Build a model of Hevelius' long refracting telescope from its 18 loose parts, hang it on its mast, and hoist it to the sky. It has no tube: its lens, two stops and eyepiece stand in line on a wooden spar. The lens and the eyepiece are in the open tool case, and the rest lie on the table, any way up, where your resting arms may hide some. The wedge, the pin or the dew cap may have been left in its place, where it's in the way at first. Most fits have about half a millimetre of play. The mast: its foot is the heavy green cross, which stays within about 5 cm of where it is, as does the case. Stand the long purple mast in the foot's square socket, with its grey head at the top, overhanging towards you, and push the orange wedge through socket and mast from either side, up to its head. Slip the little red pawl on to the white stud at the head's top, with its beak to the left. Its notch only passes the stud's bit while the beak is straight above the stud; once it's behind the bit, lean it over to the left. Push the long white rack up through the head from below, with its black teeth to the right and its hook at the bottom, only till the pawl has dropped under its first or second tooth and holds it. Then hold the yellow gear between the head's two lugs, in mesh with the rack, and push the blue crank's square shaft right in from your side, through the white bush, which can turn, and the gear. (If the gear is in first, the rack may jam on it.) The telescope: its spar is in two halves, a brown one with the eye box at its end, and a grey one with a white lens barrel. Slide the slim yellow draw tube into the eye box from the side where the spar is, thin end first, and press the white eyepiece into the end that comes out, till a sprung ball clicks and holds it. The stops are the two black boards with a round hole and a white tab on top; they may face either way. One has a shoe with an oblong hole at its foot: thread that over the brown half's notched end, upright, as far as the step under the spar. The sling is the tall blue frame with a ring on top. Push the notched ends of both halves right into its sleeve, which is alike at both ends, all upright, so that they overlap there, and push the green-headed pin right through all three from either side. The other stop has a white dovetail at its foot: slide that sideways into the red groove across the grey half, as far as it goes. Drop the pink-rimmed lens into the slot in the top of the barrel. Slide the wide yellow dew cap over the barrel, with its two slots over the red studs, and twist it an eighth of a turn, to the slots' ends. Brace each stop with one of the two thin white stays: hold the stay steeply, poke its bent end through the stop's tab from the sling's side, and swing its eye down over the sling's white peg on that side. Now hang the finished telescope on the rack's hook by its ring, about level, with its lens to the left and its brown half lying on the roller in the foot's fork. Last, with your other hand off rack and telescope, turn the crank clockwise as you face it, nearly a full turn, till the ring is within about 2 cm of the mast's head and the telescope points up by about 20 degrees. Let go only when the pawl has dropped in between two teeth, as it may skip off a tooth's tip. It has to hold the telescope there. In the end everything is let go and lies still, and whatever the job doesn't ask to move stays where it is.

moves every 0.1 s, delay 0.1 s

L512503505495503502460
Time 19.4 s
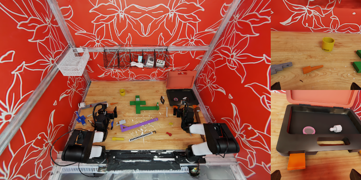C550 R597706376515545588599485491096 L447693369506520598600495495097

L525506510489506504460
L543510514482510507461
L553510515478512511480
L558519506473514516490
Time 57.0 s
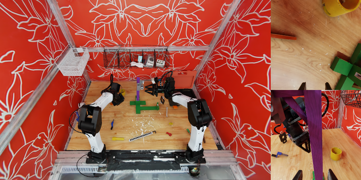C550 R519665393401510512513506599034 L464701388519592534574464557027

R506496494 L468506493477458486500
R505493493 L468506493477458486500
R505492493 L468506493477458487500
R505490493 L469506492477458487500
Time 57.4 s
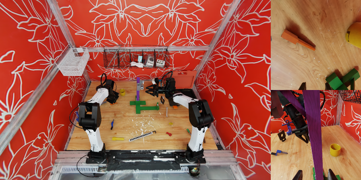C550 R519667393402512513514508599034 L454701391519595527539468586027

R504489494 L471505491477458488500
R503489495 L471505490477457488500
R501493496 L474507489478460489500
R500499498 L477508488479463489500
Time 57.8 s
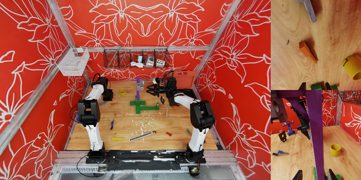C550 R521663392402512514515507599034 L443701394520596521497480598027

R500503499 L484513488481469491500
R500503500 L489516488482474492500
R500502500 L495514487486483494500
R500502500 L499510486489490496500
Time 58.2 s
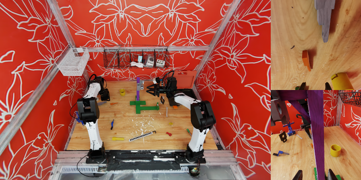C550 R521663391402512514514507599034 L439704395522596515471492595027

R500502500 L500505486492494497500
R499502500 L500503487493496498500
R500502501 L500503487493498498500
R500502501 L500503487494498498500
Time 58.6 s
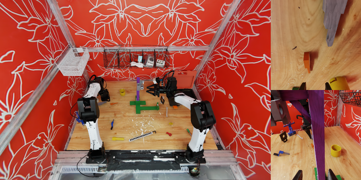C550 R521663391402512513514507599034 L439704394523596514467494594027

R500502501 L500503490495499498500
R500502501 L499503493496499499500
R500502501 L500503495
R500502501 L501503497
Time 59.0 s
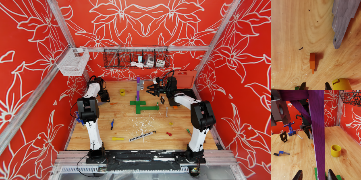C550 R521663391402512513514507599034 L439704391524597510466499594027

R500502501 L500502499
hold
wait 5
L503507500
L506513500500501499500
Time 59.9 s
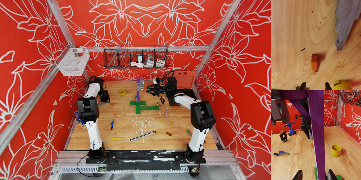C550 R521664391402512513514508599034 L439705391524597509466499594027

L507520500
L507523501500501498500
L505518502
L505515504
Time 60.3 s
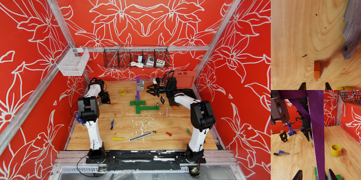C550 R521664391402512513514508599034 L439711390525596507466502594027

L506512505
L506512505
L506512504
L507512502
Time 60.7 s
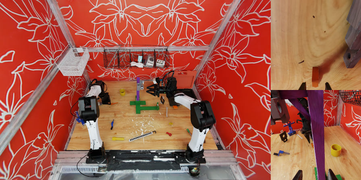C550 R521664391402512513514508599034 L439714391526596508465501594027

L507511502
L508511502
L508509503
L507507502
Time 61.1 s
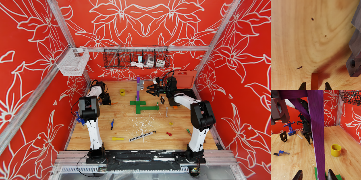C550 R521664391402512513514508599034 L440716391526596509465501594027

L506505501
L506503500
L506503500
L506503500
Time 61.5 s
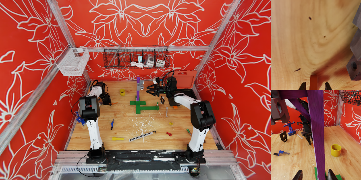C550 R521664391402512513514508599034 L440717391526596509465501594027

L505502500
L503501500
hold
hold
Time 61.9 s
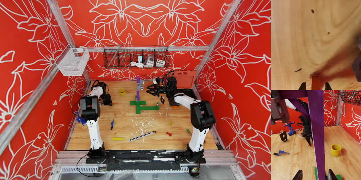C550 R521664391402512513514508599034 L442717391526596509466500594027

hold
L499499500500500500473
L500499500500500500473
L499499500500500500491
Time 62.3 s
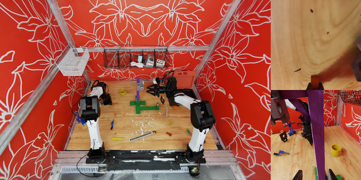C550 R521664391402512513514508599034 L442717392526596509466500594010

L499500500500500500491
L499500500499500500491
L500499500
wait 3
R497511502496504496500 L502486501500501500491
R495522504491507491500 L505473502
R495540508485512483500 L525467505500508500491
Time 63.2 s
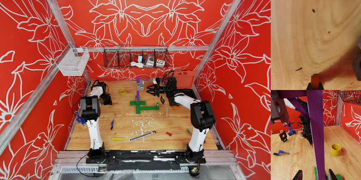C550 R521666392402514515517510598034 L442715392526596508466502594010

R495553511481515476500 L545467507500513500491
R495562511479514470500 L563479505498518500491
R497569509477513465500 L571494499496520500491
R500572507477511461500 L564503493494518500491
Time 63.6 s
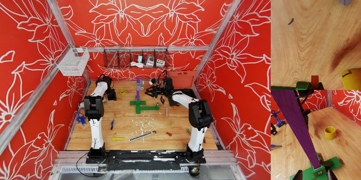C550 R519680397411540523533521592034 L460706397527596506482499598010

R503572503478508458500 L555504491495515500491
R506566498480504459500 L542500493497511500491
R508560493481501462500 L534496495499509500491
R511550489484499467500 L519496498500505500491
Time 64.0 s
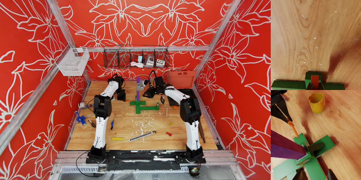C550 R517697403433572519547522585034 L476708395527596497496504600010

R511542487486498471500 L508497498
R510527485489498480500 L501499499
R508516485492498487500
R506508485495498492500
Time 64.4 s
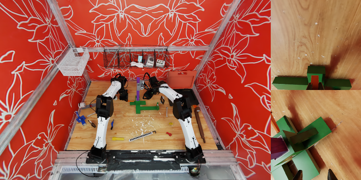C550 R519707402449585511552520583034 L479708394527596496499504600010

R503503489497498495500
R500502492498498497500
R499501492499498498500
R498500494
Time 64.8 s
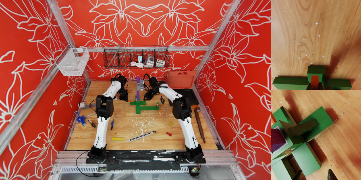C550 R521708401452587509552520583034 L479708394527596496499504600010

R498499496
R499499497
R500499498
hold
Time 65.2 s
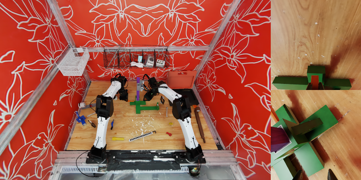C550 R520708400453588508551520584034 L479708394527596497499504600010

hold
L502498500500499500491
L504497501500498499491
R500498500 L506497501500497499491
R500497501 L507497501500496499491
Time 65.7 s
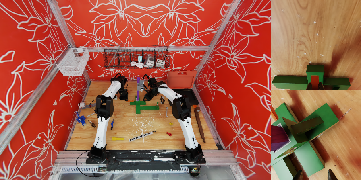C550 R520709399453588507551520584034 L479707395527596498498503600010

R500496502 L507499500499496499491
R499496502 L509499500499497499491
R499496502 L508499500
R500496502 L506500499
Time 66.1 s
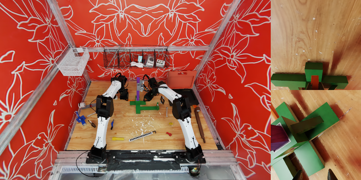C550 R520709399453588507551520584034 L481706396528596499497503600010

R499496502 L504501498
R499496502 L503501498
R499496502 L503501498
R499496502 L503501498
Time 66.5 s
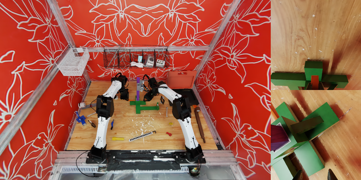C550 R520709399453588507551520584034 L481706396528596498496503600010

R499496502 L503501498
R499496502 L502501498
R499496501
R500496501
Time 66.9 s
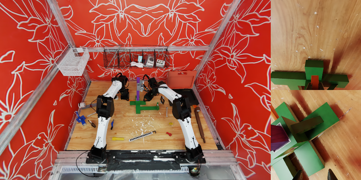C550 R520709399453588507551520584034 L482706395528596498495504600010

R500497501
R500498501
hold
hold
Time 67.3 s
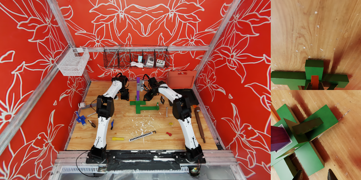C550 R520708399453588508551520584034 L482706395528596498495504600010

hold
hold
L499503499500501501491
L499504498500502501491
L499503499
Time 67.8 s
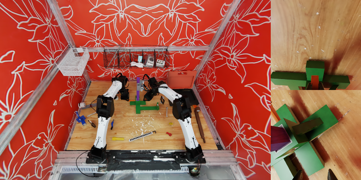C550 R520708399453588508551520584034 L482707394528596497495505600010

hold
L500499502
L500499502
L500499502
L500499502
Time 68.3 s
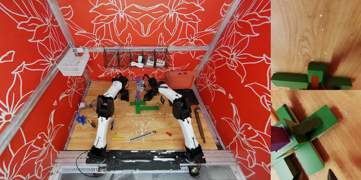C550 R520708399453588508551520584034 L482708394528596496495506600010

L500498502
L500498502
L500498501
L500498501
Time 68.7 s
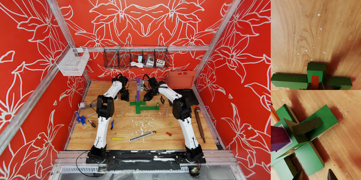C550 R520708399453588508551520584034 L482708394528596496496505600010

L500498501
L500498501
L500498501
L498497502501499499491
L496496503501498499491
L497496503
L497497502
L498497501
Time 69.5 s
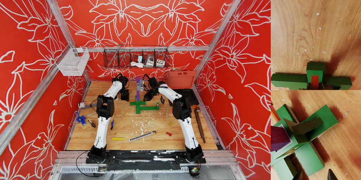C550 R520708399453588508551520584034 L482708394528596497497504600010

L497497501
L497497501
L497497501
L498497500
L498497500
L498497500
L498497500
L498496501
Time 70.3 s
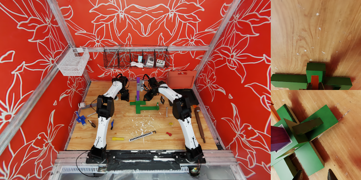C550 R520708399453588508551520584034 L482708394528596497497504600010

L498496501
L499496501
L499496501
L500497501
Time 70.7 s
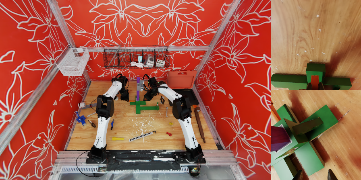C550 R520708399453588508551520584034 L482708395528596497496504600010

hold
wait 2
L503500500
L506500499
L507500499
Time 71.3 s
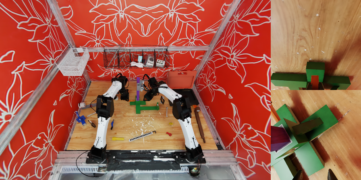C550 R520708399453588508551520584034 L482707395528596498495504600010

L510501499500501500491
L510501499500502499491
L511501500
L512501500
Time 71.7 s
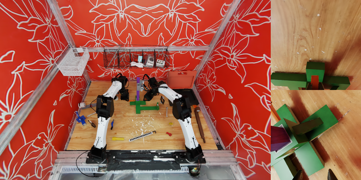C550 R520708399453588508551520584034 L482707395528596498494504600010

L512501500
L511502499
L509503499
L508503500
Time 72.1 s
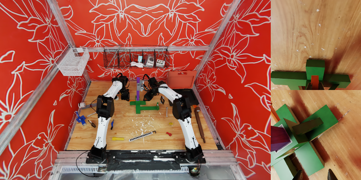C550 R520708399453588508551520584034 L483707395528596498495504600010

L508503500
L508503500
L507504499
L506505500
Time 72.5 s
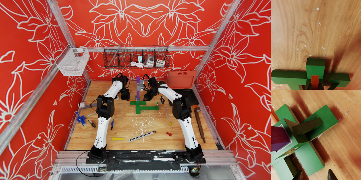C550 R520708399453588508551520584034 L483706395528596498495503600010

L506505500
L506505500
L506505500
L505505500
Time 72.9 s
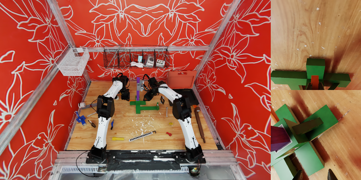C550 R520708399453588508551520584034 L484706394528596498496504600010

L503503500
L497502500
L494501500
L494501500
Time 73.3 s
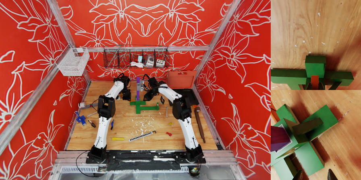C550 R520708399453588508551520584034 L486707395529596498497503600010

L495501499
L496501499
L497501499
L497501499
L497501498
L497501499
L497501499
L500501499499499500508
L504500500499498500500
L509500500500497499500
L512500501500497498500
L515499501501497498500
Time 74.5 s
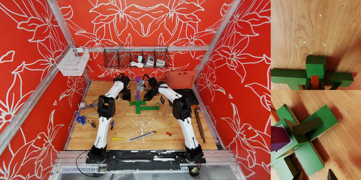C550 R520708399453588508551520584034 L486707394529596497495505600010

L517499502
L520499503
L523500504
L523500504
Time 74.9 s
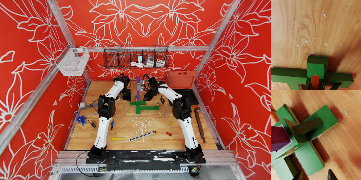C550 R520708399453588508551520584034 L486707394529596497493506600010

L525500503502500499500
L528500503
L529500502502501498500
L531501502503501497500
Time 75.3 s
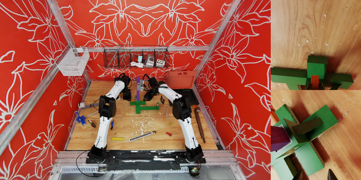C550 R520708399453588508551520584034 L486707394525597496492506599010

L533501502503501497500
L533501503503501496500
L533502503503502495500
L533502503503502494500
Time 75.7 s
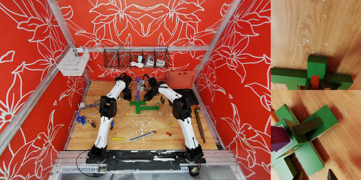C550 R520708399453588508551520584034 L486706394522598496491506599010

L533503503503502493500
L533503503503502493500
L533503503503502493500
L531503503503502493500
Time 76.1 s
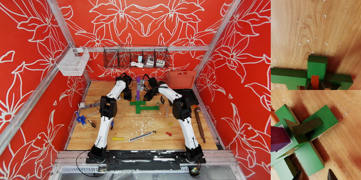C550 R520708399453588508551520584034 L487706394521598496491506599010

L530503503503502492500
L530503503503502492500
L530503503503503492500
L530503503503503492500
L530503503503503492500
L529503503503503492500
L529503503503502492500
L530503503503503492500
L530503503503503492500
L530503503503503492500
L500500500500500500500
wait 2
L503500501
L503501502502502497500
L503502503504504495500
L500503502504504495500
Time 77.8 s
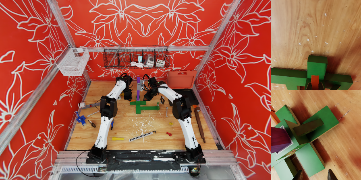C550 R520708399453588508551520584034 L487707394522598496491506599010

L497502502504504495500
L494500503503503497500
L492498503503502498500
L492497502503501499500
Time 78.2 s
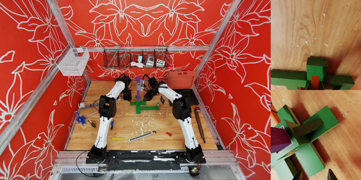C550 R520708399453588508551520584034 L487708394526596497493505600010

L489496501
L486495502503501501500
L484494502503501501500
L483494501503501501500
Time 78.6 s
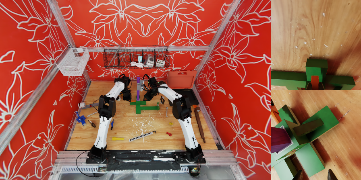C550 R520708399453588508551520584034 L487709394529596497494505600010

L485493500503501502500
L485492500503500502500
L486491500503500503500
L485491500503500504500
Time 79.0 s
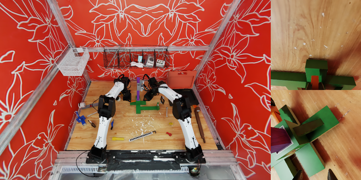C550 R520708399453588508551520584034 L487710395531595497495505600010

L485491500503500504500
L485491500503500504500
L486491500502500504500
L488491500502500503500
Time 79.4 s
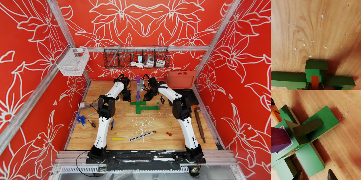C550 R520708399453588508551520584034 L485709394529596497495504600010

L493492500
L498493500
L501496500
L502500499
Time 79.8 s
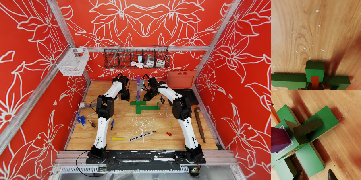C550 R520708399453588508551520584034 L483707395528596500495502600010

L502502499
L502502499
L502502499
L502502499
L501502500
L501502500
L501502500
L501502500
hold
L503501500500499500500
L505500499500498500500
L502500500500499499500
L499500503501501498500
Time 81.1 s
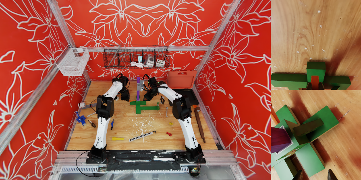C550 R520708399453588508551520584034 L483708394527596498494503600010

L501499503501504500500
L504498502501506502500
L504498502501503505500
L502500502500500506500
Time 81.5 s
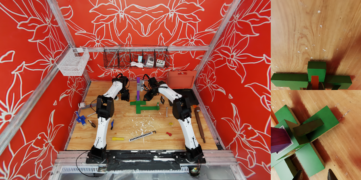C550 R520708399453588508551520584034 L483705395527596500497501600010

L500506500499497504500
L497509500498495501500
L497509502498497499500
L498507503498501498500
